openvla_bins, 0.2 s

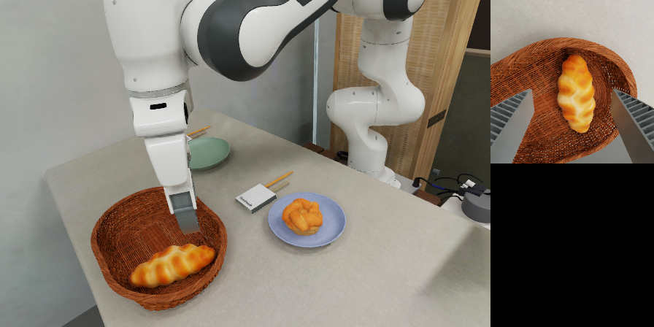R -104 89 551, 9 84 54, 21 51 -83, 86. Camera 514, -11 -82 -56

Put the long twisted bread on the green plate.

115 140 130 128 124 125 255
